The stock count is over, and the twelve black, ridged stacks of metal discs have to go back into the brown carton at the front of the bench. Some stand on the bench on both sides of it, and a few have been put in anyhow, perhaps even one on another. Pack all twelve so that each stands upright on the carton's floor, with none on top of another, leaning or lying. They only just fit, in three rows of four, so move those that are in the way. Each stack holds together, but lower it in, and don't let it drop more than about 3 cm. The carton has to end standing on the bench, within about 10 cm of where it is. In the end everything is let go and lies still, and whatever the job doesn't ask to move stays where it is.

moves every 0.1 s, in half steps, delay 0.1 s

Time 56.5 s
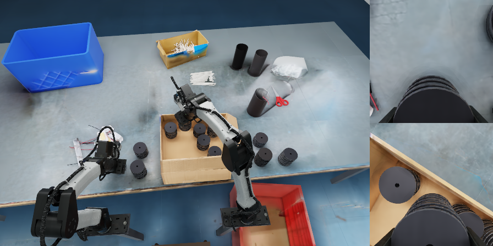C557 R497711392478592532582500557067 L414744342503594534600500491067

R500506498 L501472508
R500506498 L503458514506500499490
R500506498 L504444520510500499490
R502506498 L508430525512500499490
R502506498 L512420525512498499490
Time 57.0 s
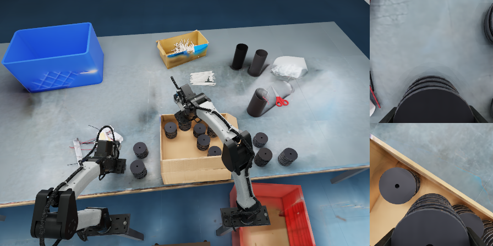C557 R496711392478592532582500557067 L414742342503594534600500491067

R498516504 L518418522508498499490
R493526509502500500490 L525422516502496498490
R493552513 L535430515496494500490
R491574515504500502490 L539438516492492501490
R493584513 L540442518492490501490
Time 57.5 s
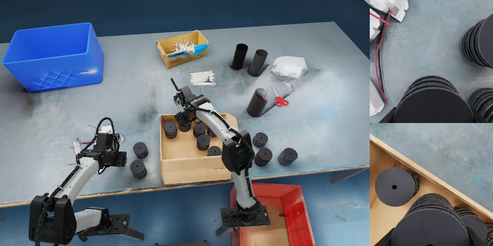C557 R496716392478592532582500557067 L418729347505592538600499491067

R491582513506500505490 L538450518494490501490
R493562513508500505490 L536452518496490502490
R493542513508500505490 L538450522498490502490
R493522513506500505490 L540450524500490504490
R493508511 L544452526502490504490
